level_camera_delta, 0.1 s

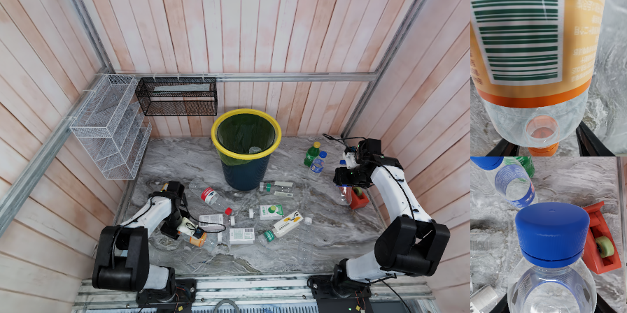R 431 722 468, 2 93 38, 100 1 -7, 58. L -226 857 318, -2 100 -3, -39 -3 -92, 53. Camera 891, 0 77 63, 100 0 0

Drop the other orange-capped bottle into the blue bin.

R489460557545500500493 L500504506503500499499
